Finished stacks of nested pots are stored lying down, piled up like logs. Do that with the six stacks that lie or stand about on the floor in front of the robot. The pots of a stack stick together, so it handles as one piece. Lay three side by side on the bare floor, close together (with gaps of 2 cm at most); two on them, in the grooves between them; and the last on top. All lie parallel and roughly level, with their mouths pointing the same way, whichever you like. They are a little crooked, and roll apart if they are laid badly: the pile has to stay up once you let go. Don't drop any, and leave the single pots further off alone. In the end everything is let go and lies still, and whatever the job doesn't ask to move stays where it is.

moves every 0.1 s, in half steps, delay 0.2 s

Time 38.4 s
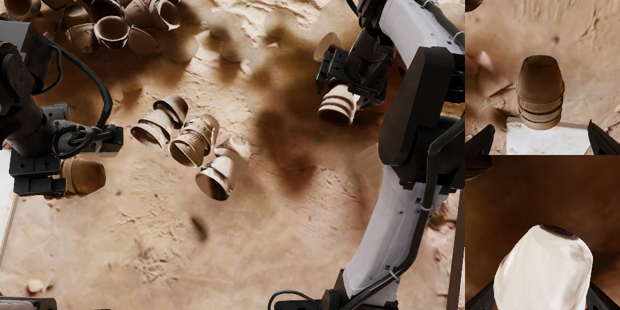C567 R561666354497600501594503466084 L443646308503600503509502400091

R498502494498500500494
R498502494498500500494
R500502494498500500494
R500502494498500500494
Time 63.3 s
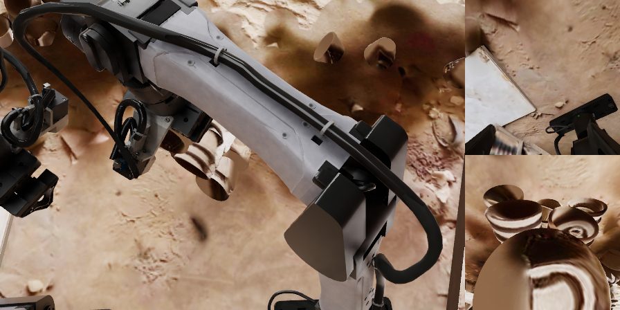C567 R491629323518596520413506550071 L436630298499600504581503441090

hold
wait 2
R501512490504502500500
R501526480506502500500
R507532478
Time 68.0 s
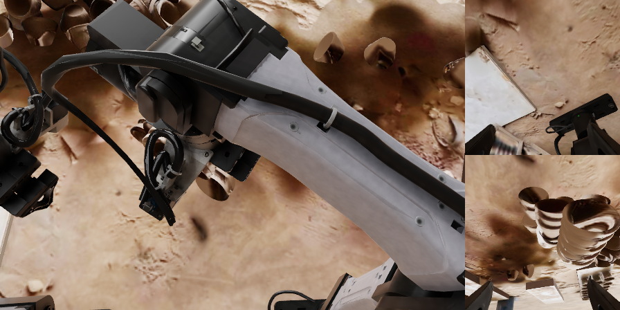C567 R502616309512595529414496550091 L436630298499600504581503441090

hold
hold
hold
hold
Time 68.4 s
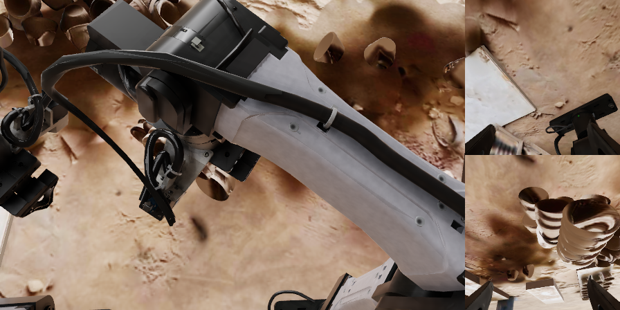C567 R502616309512595529414496550091 L436630298499600504581503441090

hold
hold
hold
hold
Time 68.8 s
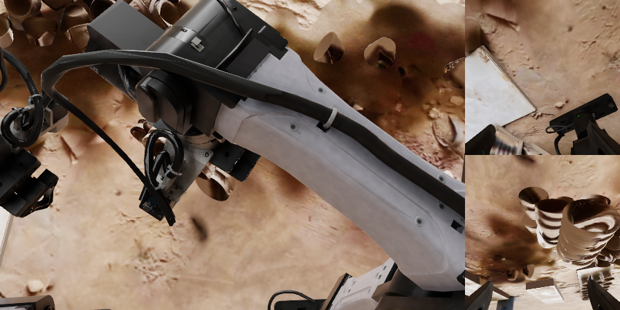C567 R502616309512595529414496550091 L436630298499600504581503441090

done
